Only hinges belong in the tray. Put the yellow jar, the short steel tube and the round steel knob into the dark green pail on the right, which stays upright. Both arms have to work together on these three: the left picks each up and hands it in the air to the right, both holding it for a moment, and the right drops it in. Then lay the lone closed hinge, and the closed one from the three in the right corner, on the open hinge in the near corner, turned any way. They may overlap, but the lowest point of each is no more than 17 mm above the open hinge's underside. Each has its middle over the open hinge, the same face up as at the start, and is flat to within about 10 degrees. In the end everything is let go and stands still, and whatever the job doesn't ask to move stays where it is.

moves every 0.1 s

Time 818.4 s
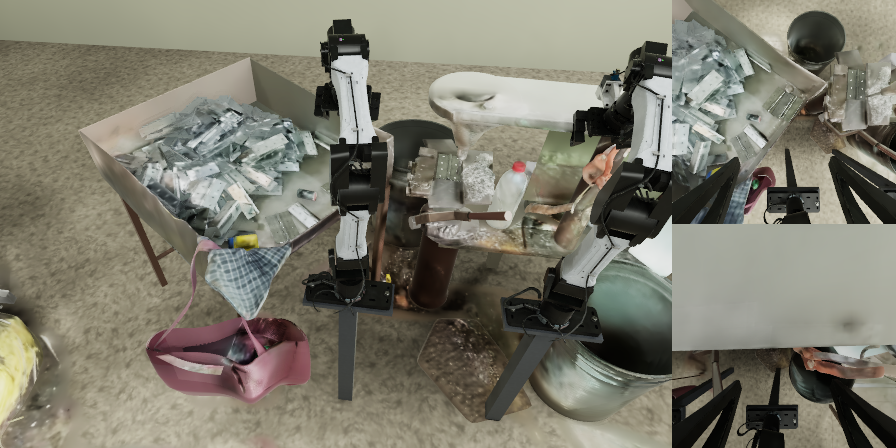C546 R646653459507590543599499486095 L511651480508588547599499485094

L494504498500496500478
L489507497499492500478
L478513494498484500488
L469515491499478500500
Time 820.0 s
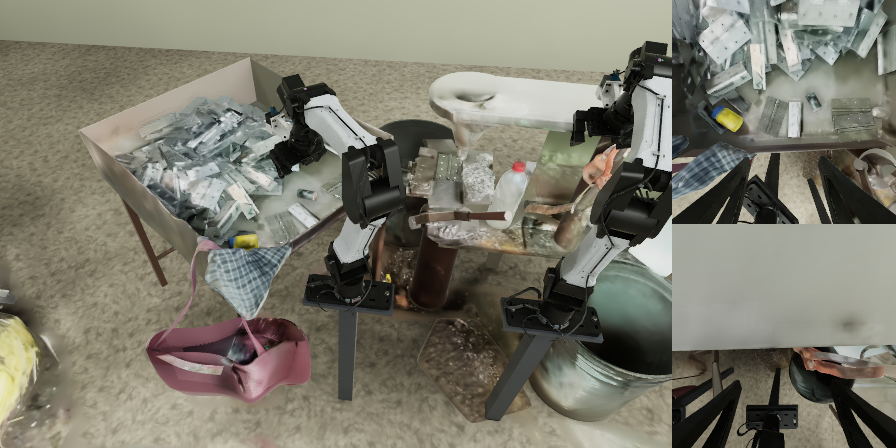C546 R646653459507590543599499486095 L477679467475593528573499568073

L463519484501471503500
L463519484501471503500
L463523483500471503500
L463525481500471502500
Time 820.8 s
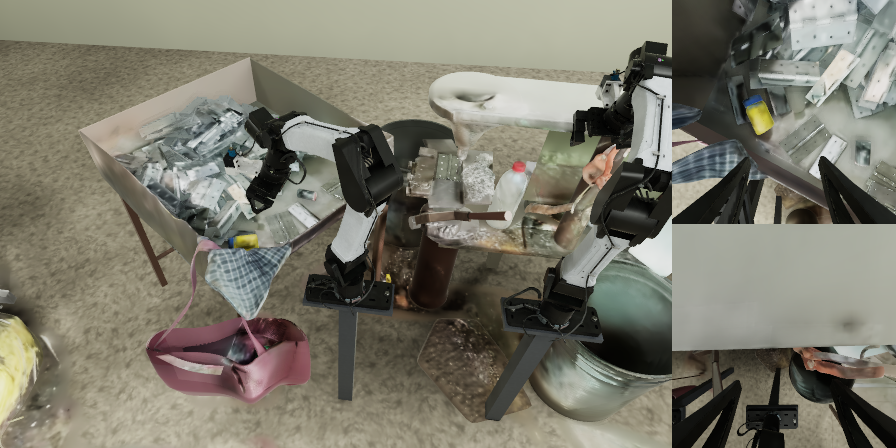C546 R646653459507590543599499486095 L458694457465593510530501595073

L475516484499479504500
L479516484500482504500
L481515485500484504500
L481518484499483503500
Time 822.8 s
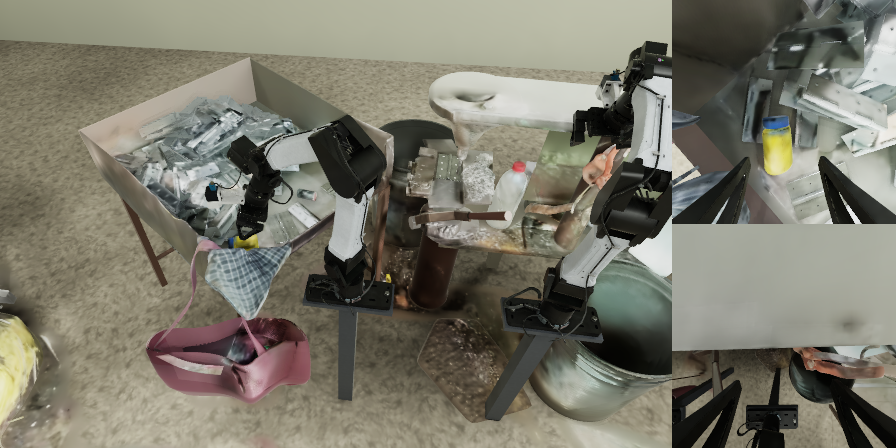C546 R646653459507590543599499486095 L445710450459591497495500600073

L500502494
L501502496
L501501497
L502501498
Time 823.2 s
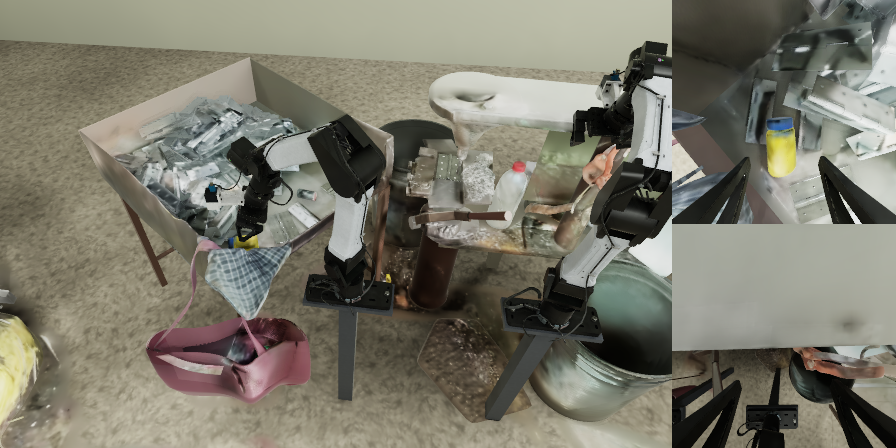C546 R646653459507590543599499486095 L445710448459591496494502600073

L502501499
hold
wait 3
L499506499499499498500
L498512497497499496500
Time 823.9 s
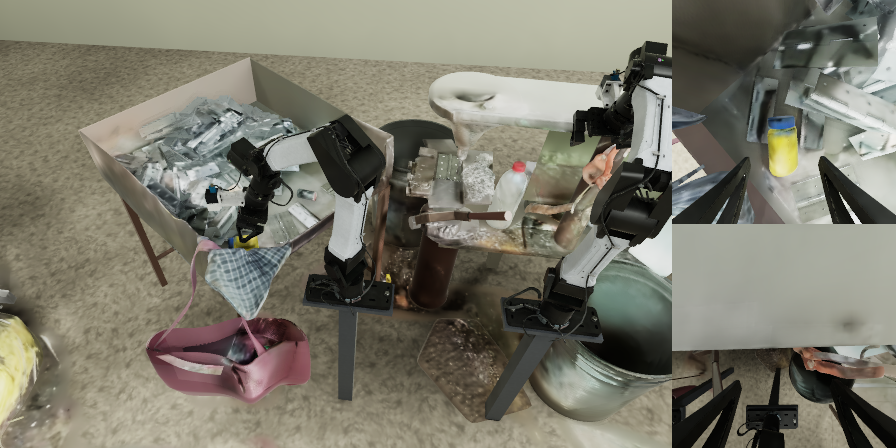C546 R646653459507590543599499486095 L446711448460592494493504600073

L497520496495498493500
L497520498495498493500
L495516500496499495500
L493509503498499497500
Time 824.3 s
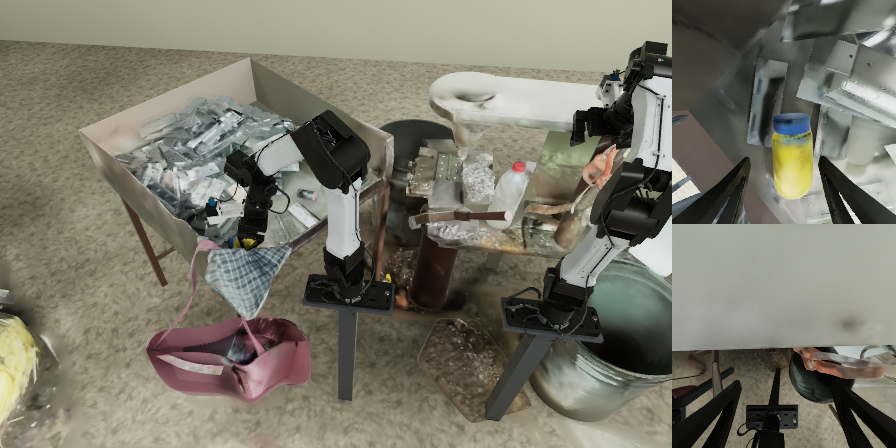C546 R646653459507590543599499486095 L447719445469594487492511599073

L492504504
L492503505500499499500
L492503506500500499500
L492504506500500499500
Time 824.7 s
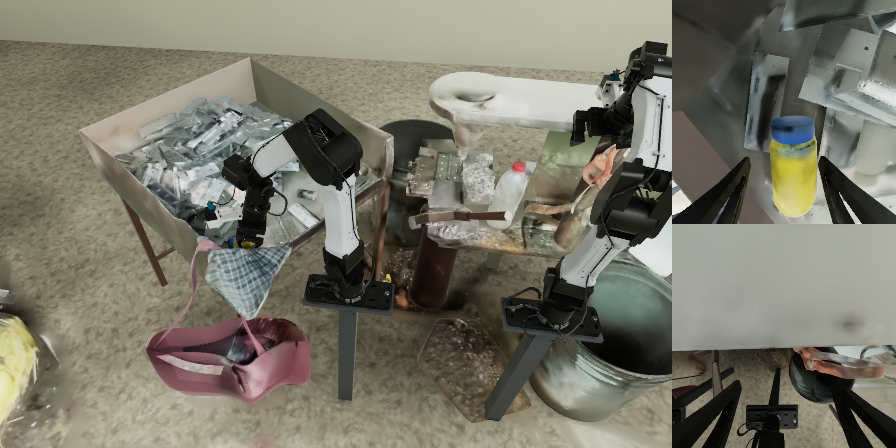C546 R646653459507590543599499486095 L446722445472595484492514599073

L492504506500500499500
L493502506
L492499506
L493497506
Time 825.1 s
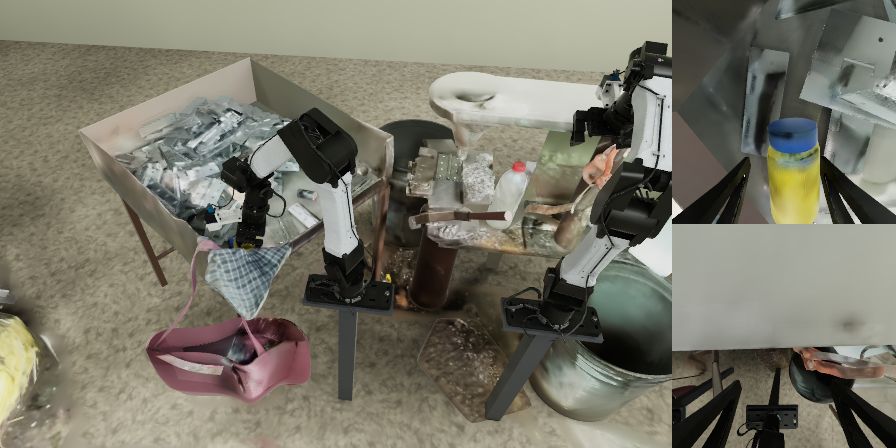C546 R646653459507590543599499486095 L446724445474595482492517598073

L493496506
L493496506
L493496506502500501460
L493496507502500501460
L494497506502500501460
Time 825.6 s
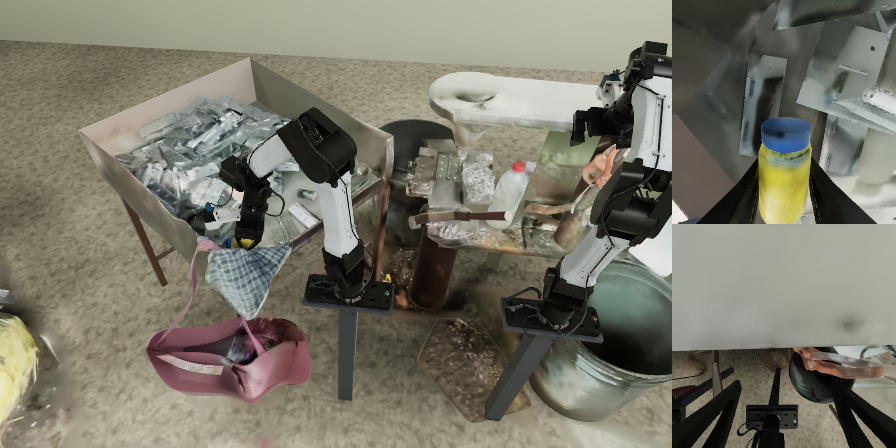C546 R646653459507590543599499486095 L445724445474595482492516598047

L497498504501500501460
L499499503501500500460
L499499502501500500460
L499499502
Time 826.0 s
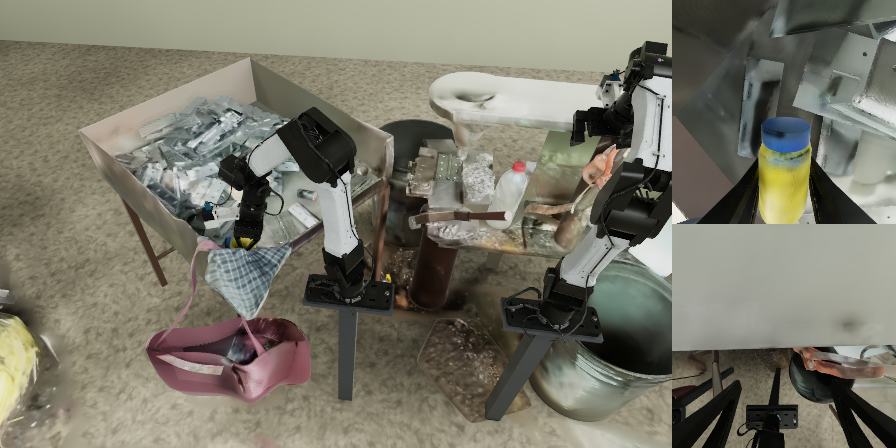C546 R646653459507590543599499486095 L444723446473595483492515598047

hold
hold
hold
R499500493 L500492500
R498500485 L500484500
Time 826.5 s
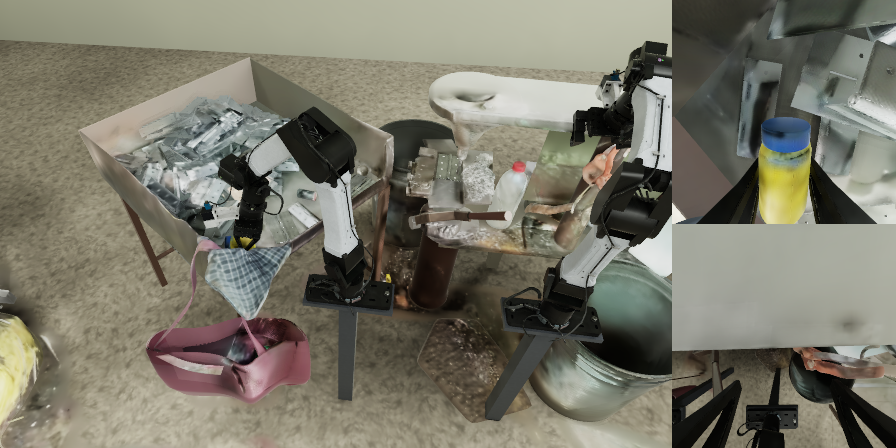C546 R646653459507590543599499486095 L444723447473595484492515599047

R490500474502498501500 L503471502501501500490
R483500465503496502500 L509460502501502499490
R482499470503496502500 L511463500
R479499477505494504500 L523468505504504496490
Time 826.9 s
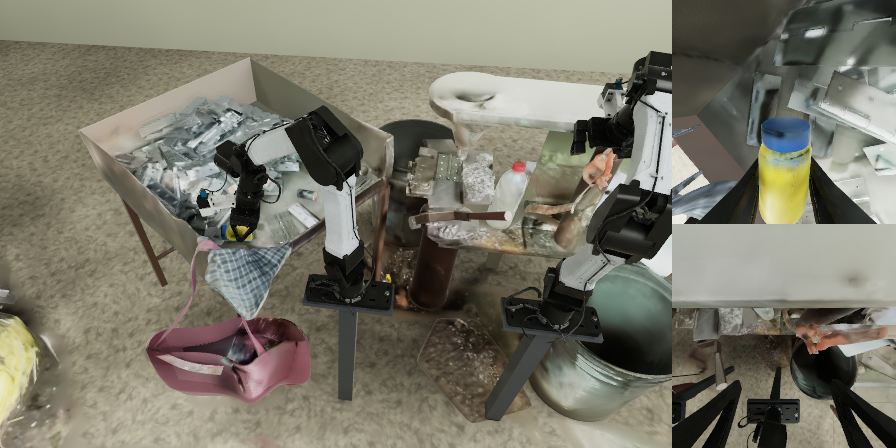C546 R642652450506589546599500487095 L443713448472595486492512599047

R477502483505492505500 L535476508505506492490
R474504484505491506500 L543479512507507490490
R474502488507491505500 L547480516509508490490
R474500492508490505500 L548481517510508490490
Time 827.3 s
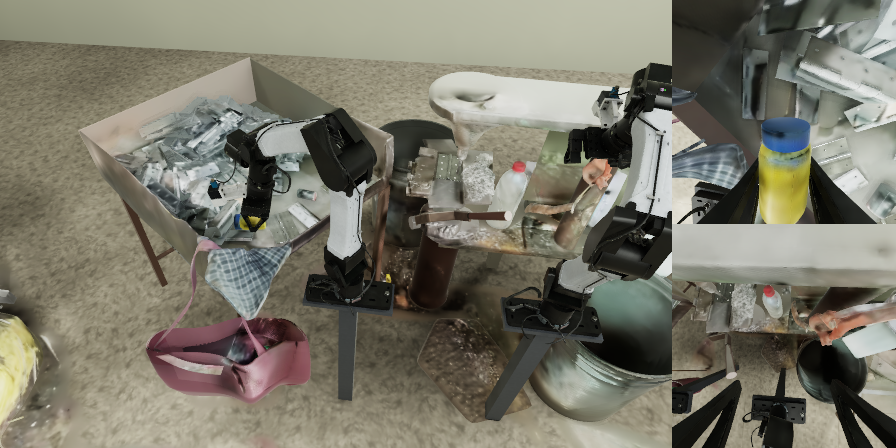C546 R636654444500586550600504492095 L454707452479598495500505600047

R474500496508490505500 L550484517511509489490
R481499501507492504500 L539490511508506491490
R481499503508492504500 L541493508508506489490
R481498503509492505500 L546494507508507488490
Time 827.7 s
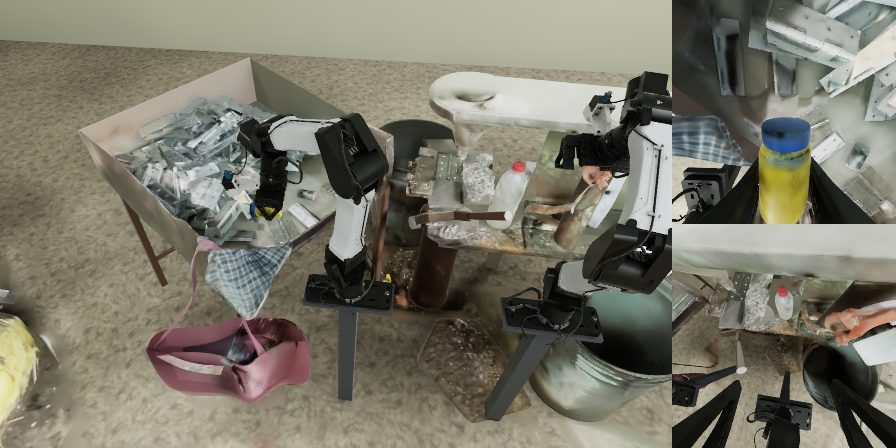C546 R631654442494584555600508499095 L464702457486599506507495600047

R478498503510491505500 L553493508509509487490
R477497503511490506500 L556491508510510487490
R477497504511490506500 L556492507510510486490
R478497505510490506500 L554494505510509486490
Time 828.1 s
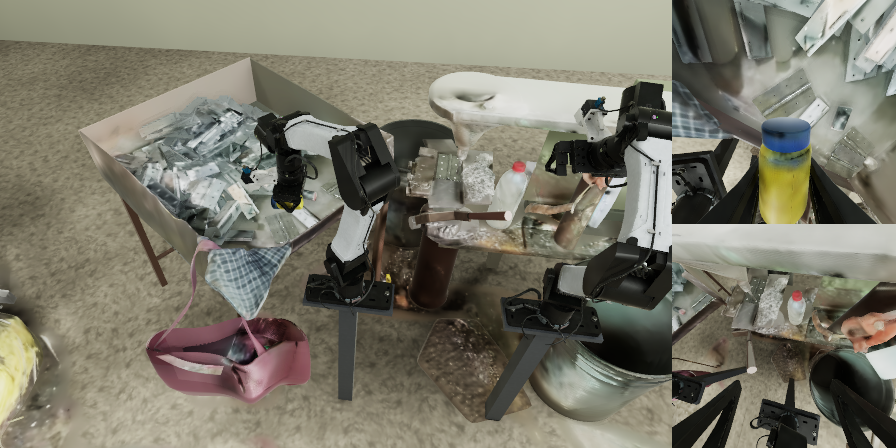C546 R625655441486579560599511508095 L478699461497598518516483597047

R477496506511490506500 L555494504510510485490
R477495506511490506500 L556494504510510485490
R479495506511491506500 L552494504510510486490
R479494507511491506500 L552493503510510485490
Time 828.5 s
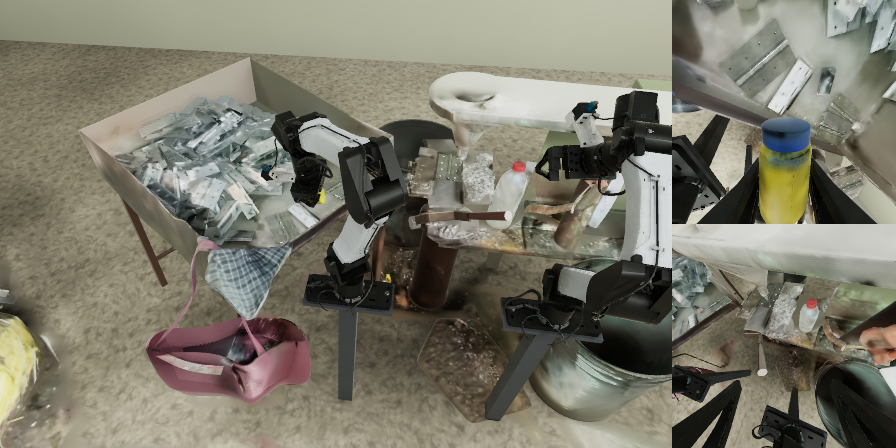C546 R619655441478573565597514518095 L492696463510596528523471593047

R478494507512490507500 L552493502510511484490
R480494506511491506500 L548494501509510485490
R480494506511490507500 L550493500510511485490
R478492506512489507500 L551491500511511484490
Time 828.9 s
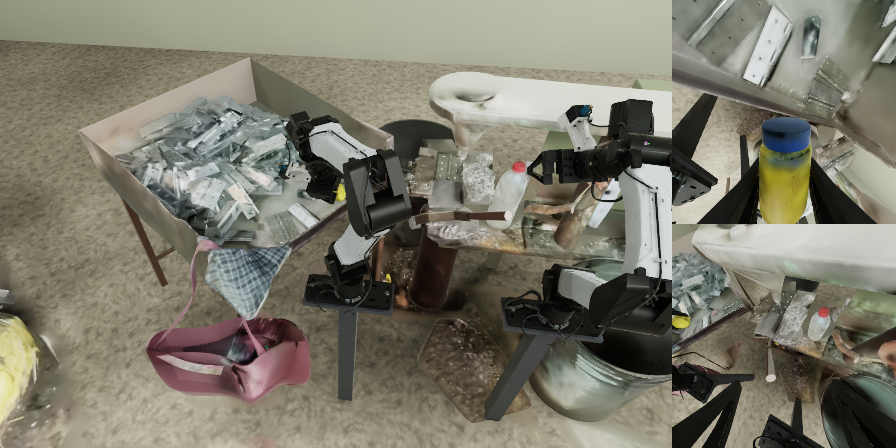C546 R615656442471567568595516526095 L503694464523591533528461588047

R480493506511490506500 L545492500510510486490
R478492505512489506500 L545490502511511485490
R478491506512489507500 L547489503513512484490
R481491505511491507500 L540491502511510486490
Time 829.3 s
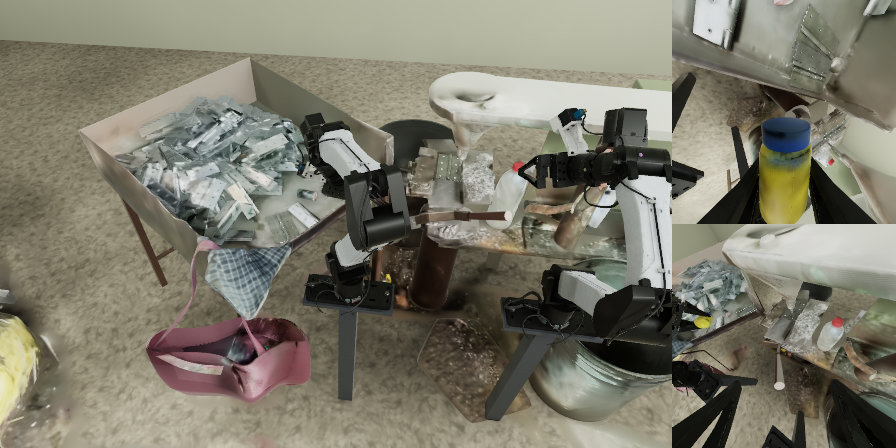C546 R609656442460560570591518537095 L517691464540583539532448579047

R480491505511490507500 L542487501512511485490
R478490504512489507500 L544485501513513483490
R481491503511490506500 L537488501511511486490
R481490503512490507500 L539486499512512484490
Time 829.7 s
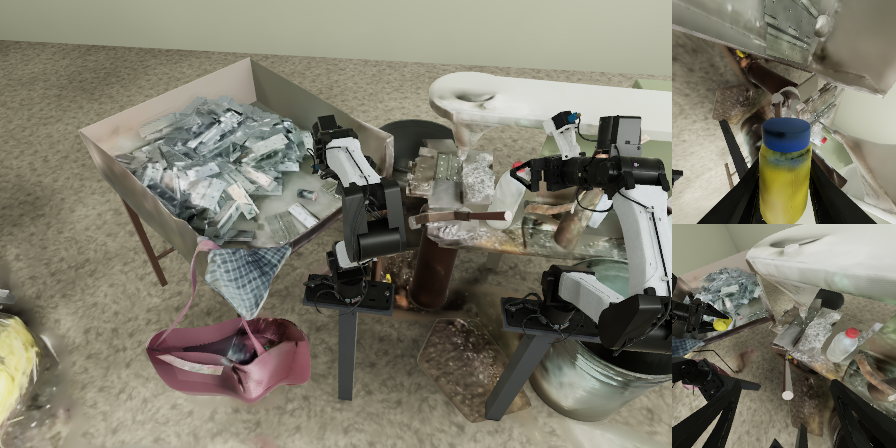C546 R604656443452552570587519546095 L527688464553574541532437571047

R479489504513489507500 L542482499514514483490
R475490503514487508500 L547479497516517481490
R474488502514486508500 L549475496517518480490
R475487501515486509500 L546473495517518479490
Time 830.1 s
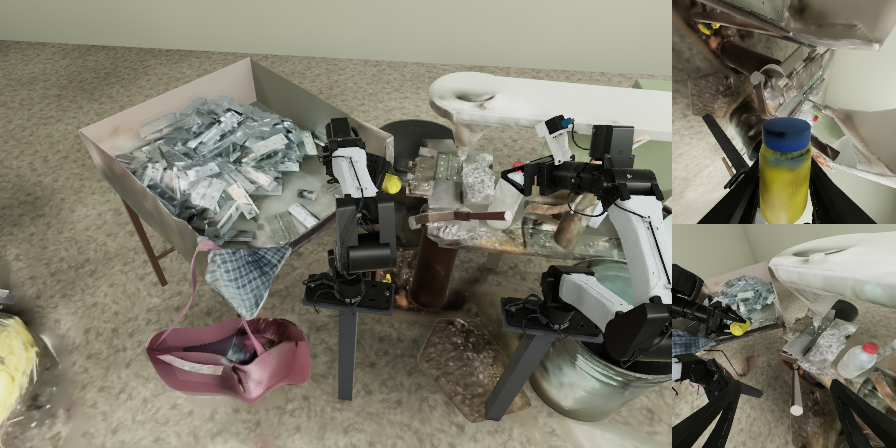C546 R598657443442543569580519556095 L539683462569560541531425558047

R476486501516485509500 L545471493516519479490
R476486499516485509500 L542469491516520479490
R475485498516485509500 L541468489517521479490
R475484497516484508500 L539466486517521479490
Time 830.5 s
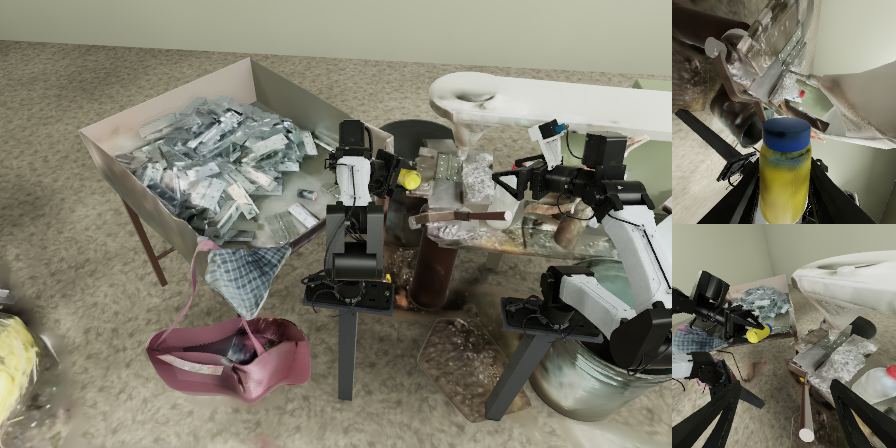C546 R592657443430532564571517568095 L550677460584543534526414544047

R476484496516485508500 L537465483517522479490
R477484495516485508500 L534462481517523480490
R478485493516485508500 L532462479518523480490
R479485492516485508500 L529461475518524481490
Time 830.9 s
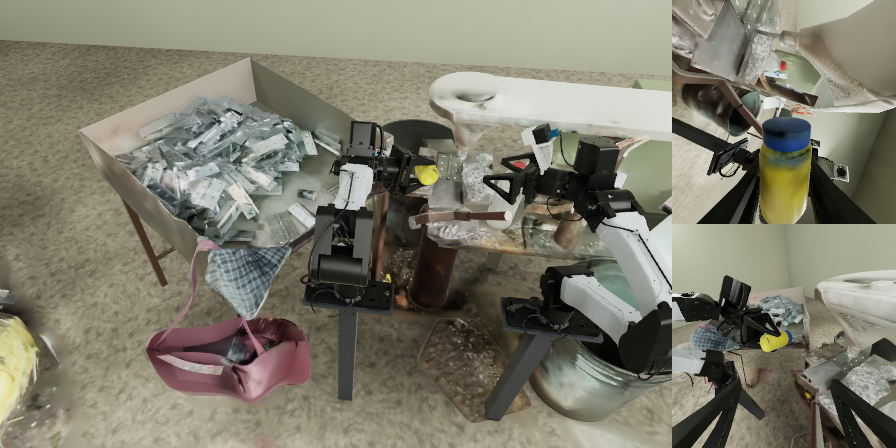C546 R587657443422522558562514578095 L559670456594526523519407532047

R481485491516486508500 L525463473518523483490
R485485492513488507500 L517468477515519486490
R487485491512490506500 L513472478515517488490
R489486491511491505500 L511477478513515490490
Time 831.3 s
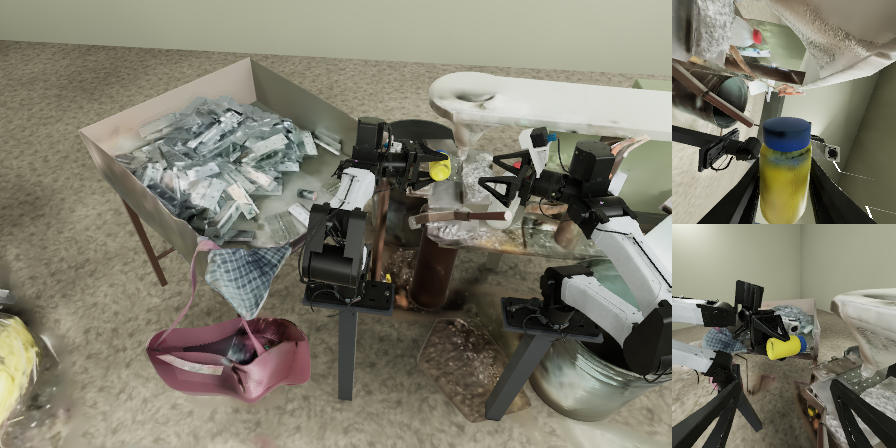C546 R582655441415511551552509585095 L565662451599511508509402518047

R489489491510491505500 L510480478512515491490
R491491492509492504500 L509483479511513493490
R492491493508493504500 L507486482510511494490
R493492493507494503500 L506489483509510495490
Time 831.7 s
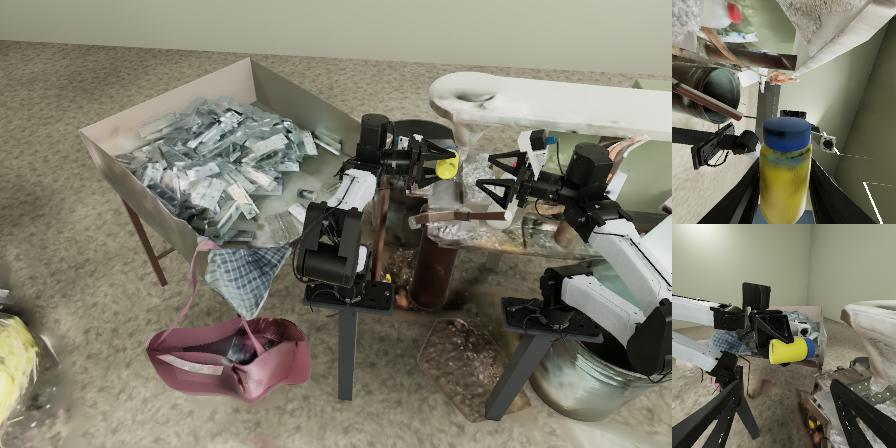C546 R580654440411506546546505589095 L567657448600505499505401511047

R494493494505495503500 L505491484508510495490
R494495494505495503500 L504491484508509495490
R494495494505495503500 L504492484508509495490
R495496495504495502500 L503493486508508496490
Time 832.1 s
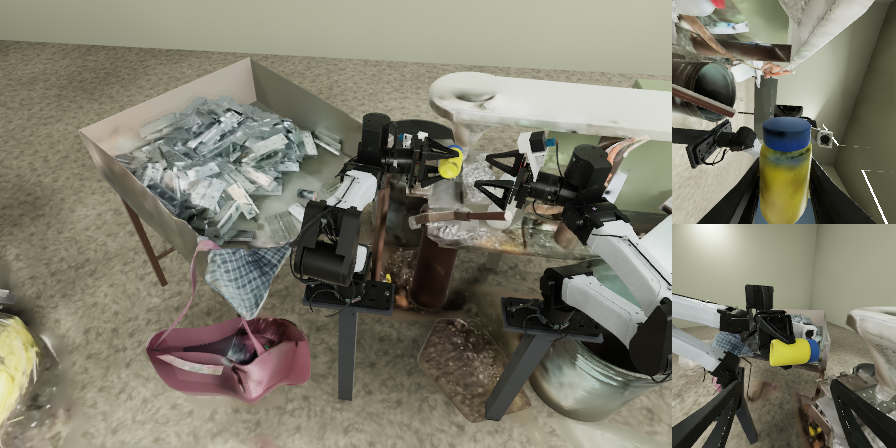C546 R578654439410503543543502590095 L569655445600502494502400508047

R496495496503496502500 L502495488507507497490
R497496497502497501500 L501496490506505498490
R498497497 L501497490505504498490
R498498497 L501498491505504498490
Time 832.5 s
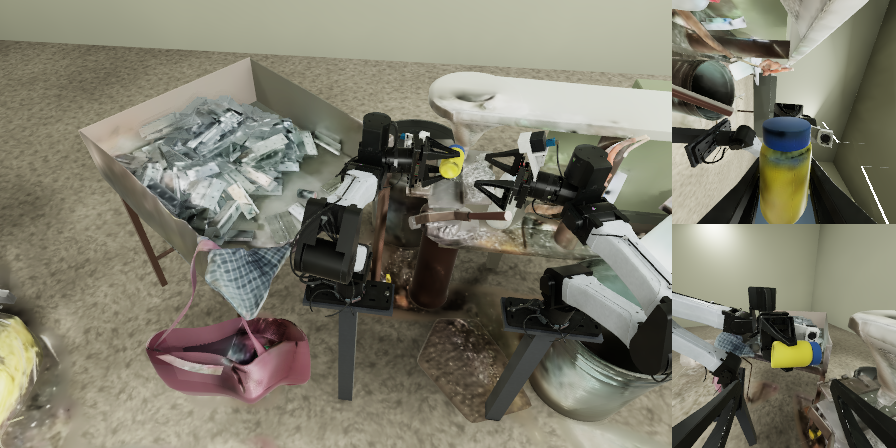C546 R578653438409502542542501591095 L569655445600501492502400507047

R498498497 L501498491505504498490
R498498498 L501499492505503498490
R499499499 L500499495503502499490
L500499497
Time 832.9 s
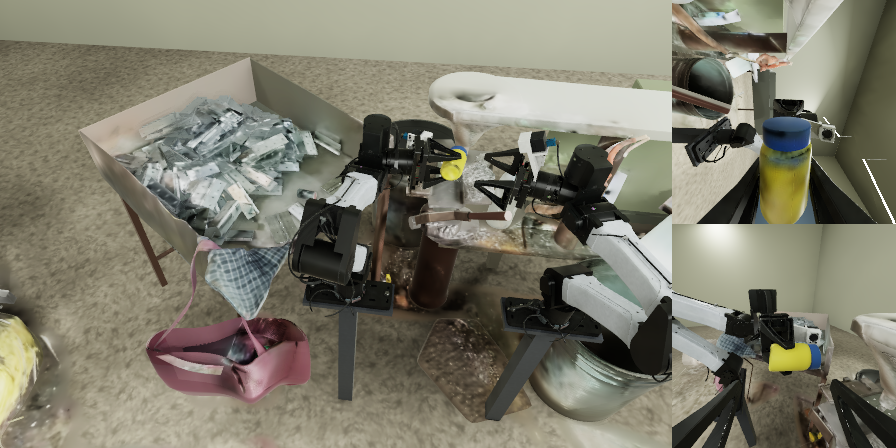C546 R578652438409501541541500591095 L569654443599500488500400503047

hold
hold
hold
R499502503 L502500500
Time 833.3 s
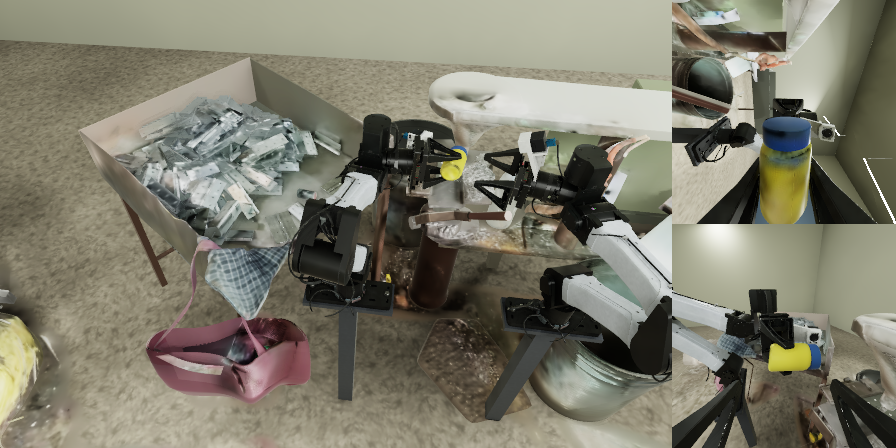C546 R578653438409501540540501591095 L569654442599500488500400503047

R498502506 L505500499
R496502511 L509500497
R496502514 L511500497
R497500511 L508500500
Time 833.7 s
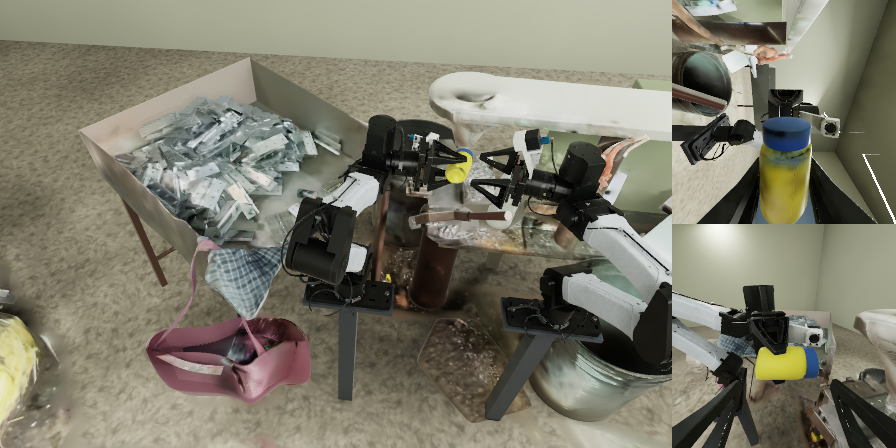C546 R576654441408502539539503592095 L572654440599500485500400502047

R496498508502502501500 L507501503500496500490
R494496506503502501500 L507501504500496500490
R494496507503502501500 L508502503499496501490
R495497509502503500500 L507502503499497501490
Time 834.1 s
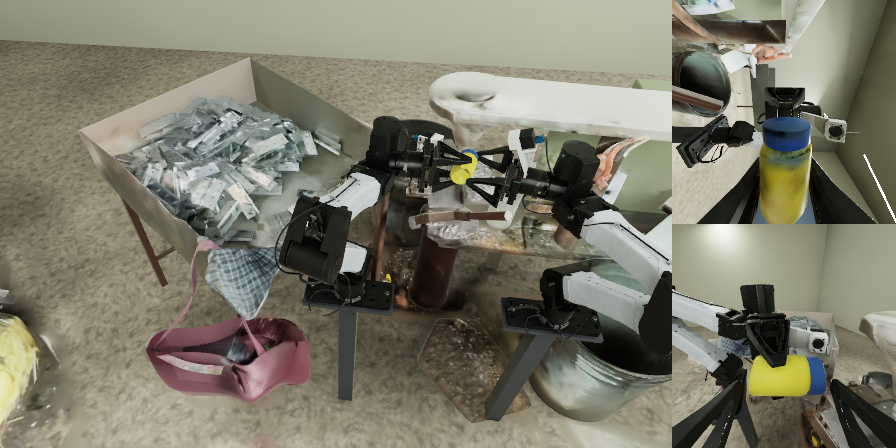C546 R574654442407502537537502593095 L574654439599500485500400502047

R495497509502504500500 L507502503499496501490
R495496508502503500500 L507501503500497501490
R497495507502504501500 L505501504500497501490
R500494506503504501500 L503501505500497501490
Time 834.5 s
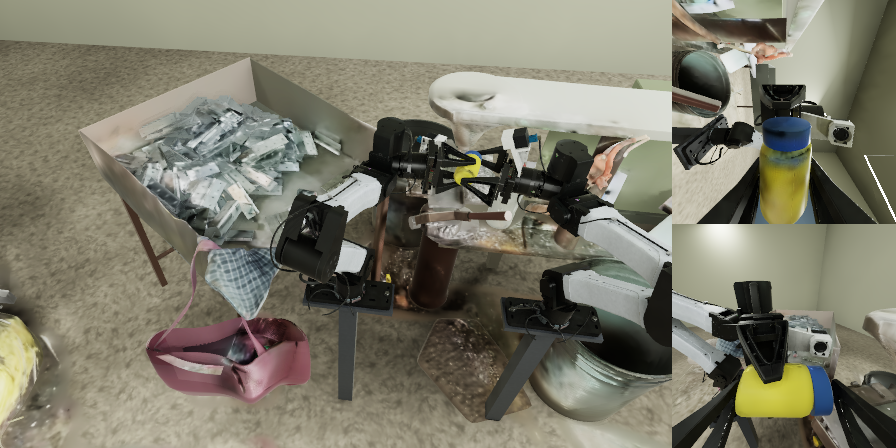C546 R572655443407502538538503593095 L576654438599500486500400502047

R502493504503503501500 L501501506499497500490
R502494504502503500500 L501501505
R502495503502503500500 L501501504
R502496503502503500500 L501502504
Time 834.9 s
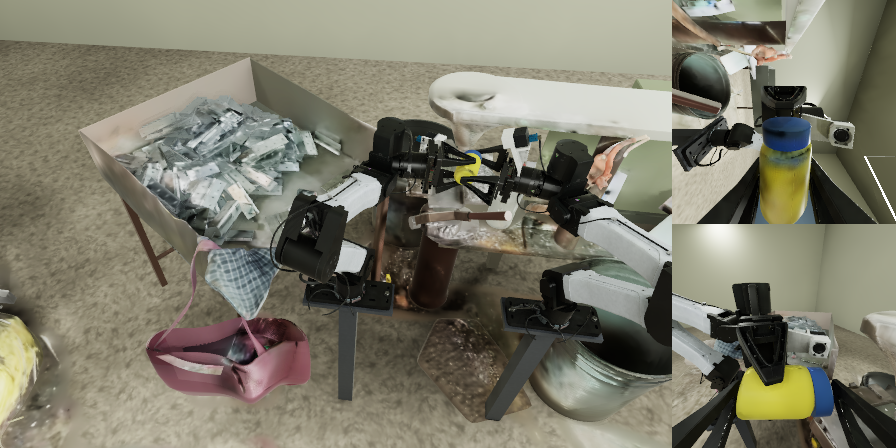C546 R572655443408501539539502592095 L576654439599500487500400502047

R502496502502502500460 L501502504
R501496501501501500460 L501501503
R501497501501501500460 L500501501
R501497501501501500460
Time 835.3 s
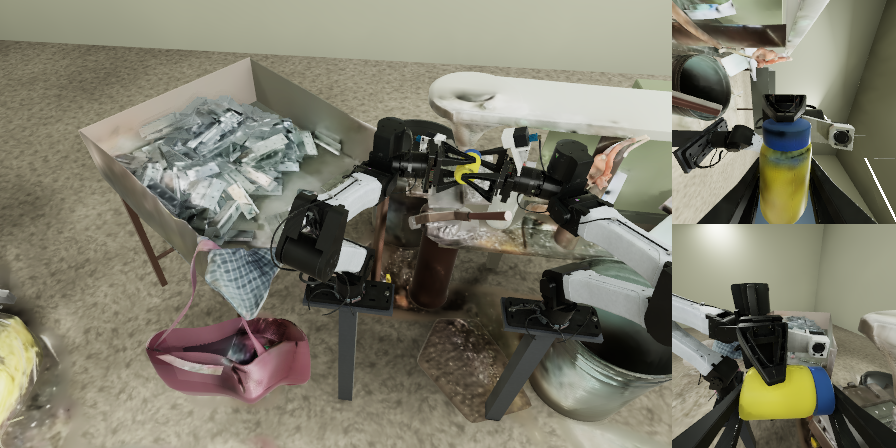C546 R572655444408502539539502592077 L576654439599500488500400502047

R501497501501501500460
R501497502
R501497502
R501497501
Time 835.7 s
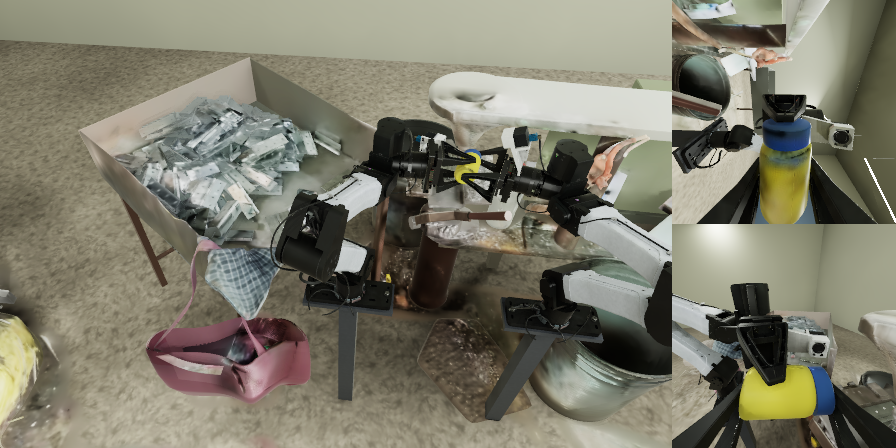C546 R572655444408502539539502592077 L576654439599500488500400503047

R501497501
R500498501
R500499502
R500498501
R501498501
R501498501
R500498501
R500498501
R501498501
R501498501
R500498501
hold
hold
R501498501
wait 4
L500501500500500501523
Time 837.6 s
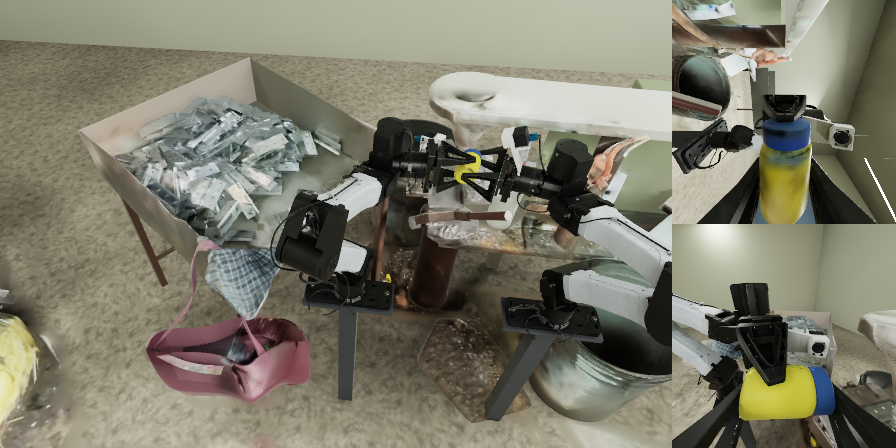C546 R572655444408502540540502592077 L576654439599499488500400502047

L500501500500500501523
L500501500500500501520
R497504495499496500490 L500497500
R497505494499496500490 L500496499
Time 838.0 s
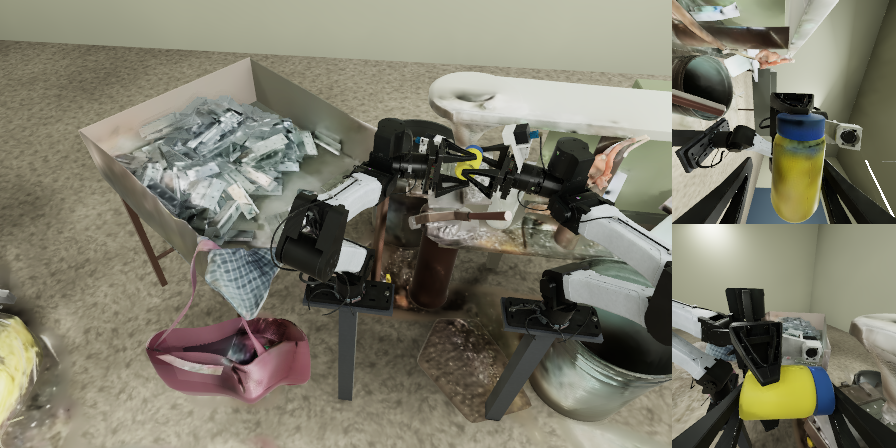C546 R573653445410501543543501590077 L576655440599501489501400503068

R497504494499496500490 L500496499
R497504495499496500490 L500496499
R498504496499497500490 L500496499
R504504494499497500490 L494496500
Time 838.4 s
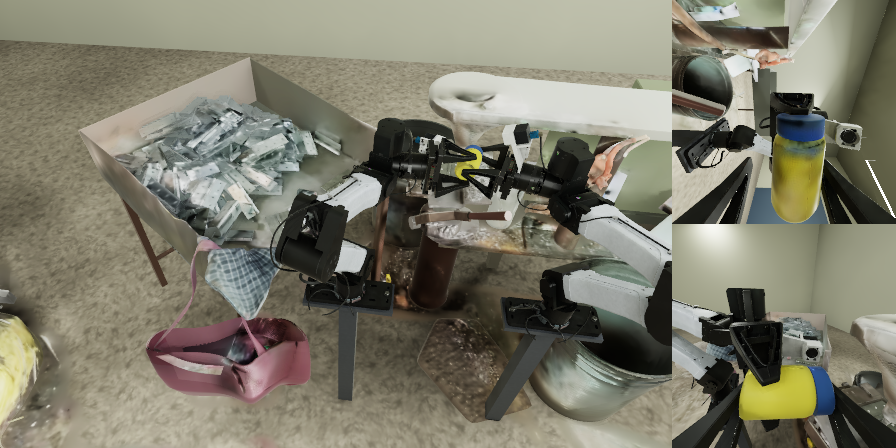C546 R572653445409501542542501591077 L576655439599501489501400503068

R510504491 L488497502
R524505493496502498490 L479503509499496501500
R534507494493506496490 L472509517497493503500
R529510496491506496490 L477510514497494503500
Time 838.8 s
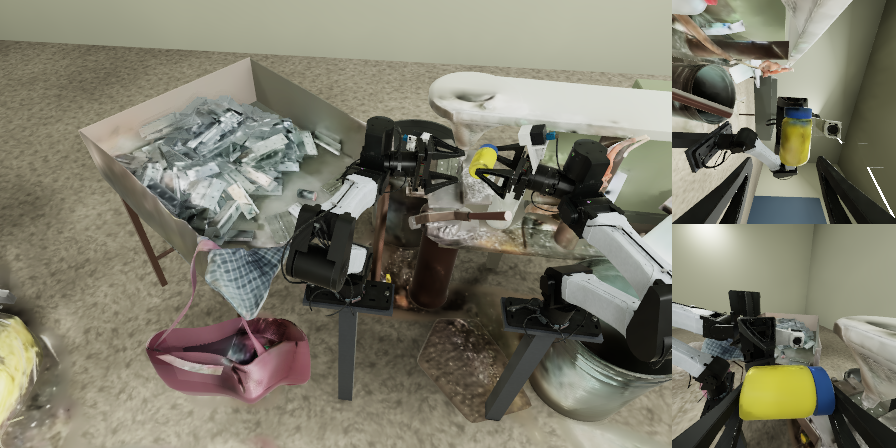C546 R581651445413500548548498587077 L569656444600502496502400504068

R528511498487508494490 L483518517495492506500
R530513501484511493490 L488522521494488508500
R524513501485509494490 L491516519495490507500
R526515499485511494490 L490517523496487509500
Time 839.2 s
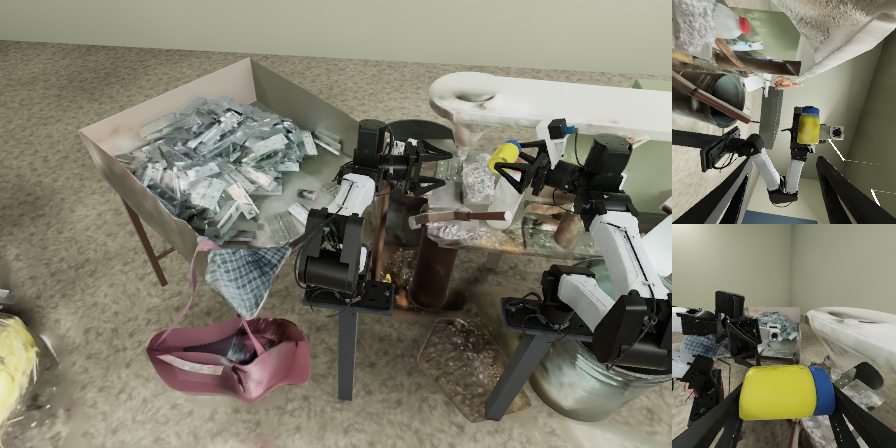C546 R591651446420508560560500580077 L565662449599509505508401511068

R527519497482512494490 L487519529496484511500
R536517498481518494490 L482524534495480514500
R538517495481519495490 L479527535494479516500
R537522491480519496490 L476527533494480517500
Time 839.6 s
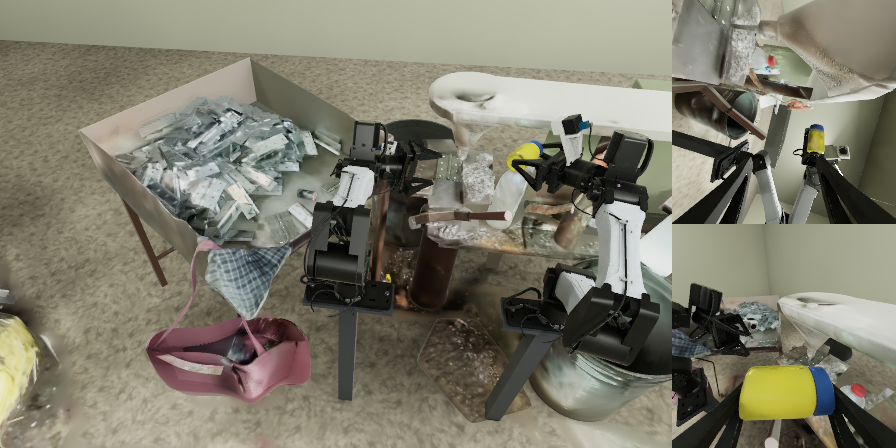C546 R602651448434518573574502567077 L562668457596520520517403519068

R536524488479519497490 L473527532494480518500
R533525485479518497490 L470527531494481520486
R532525483479518498490 L468526529493481520486
R532528480479518498490 L465525528493482521493
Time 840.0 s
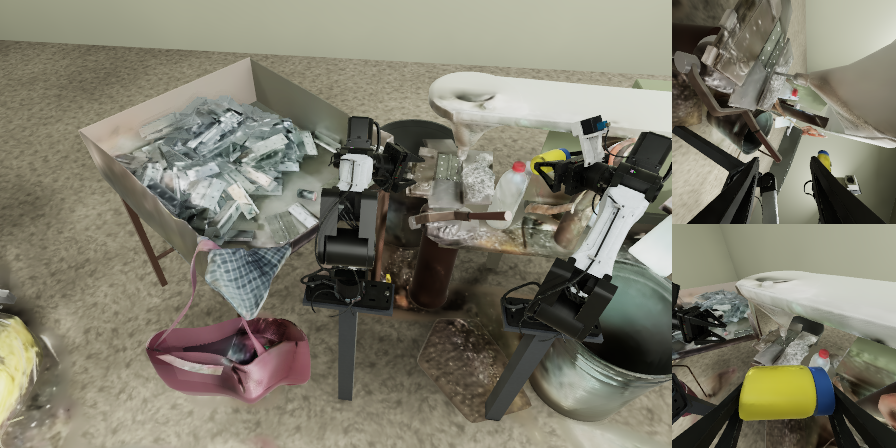C546 R619655447458534584590506542077 L553678467583542536531411533055

R531531479478518499490 L462524527493482521500
R528533476478517499490 L460523525493483521500
R526534474478515500490 L459522523493484521500
R515527478482510501490 L469515517495488516500
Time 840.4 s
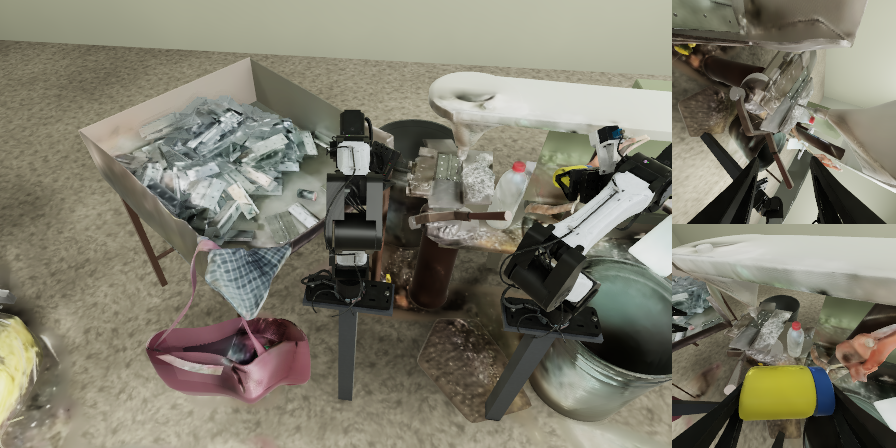C546 R631661443478548585597506522077 L543684474569558544540420545055

R513527478483509503490 L469514516495489515500
R513528477483508503490 L468514516494488515500
R514525477484509503490 L469512516495489514500
R515527477483508504490 L468511515495489514500
